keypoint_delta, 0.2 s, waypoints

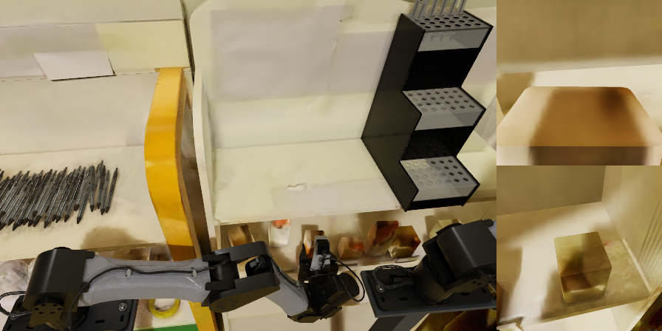R 567 699 401, 12 45 88, 99 0 -13, 92. L 181 785 470, 3 14 99, 100 0 -3, 52. Camera 540, -1 69 72, 100 1 0

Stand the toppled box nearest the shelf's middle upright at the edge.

R502490497493489505502493506 L497504501495503499504501499
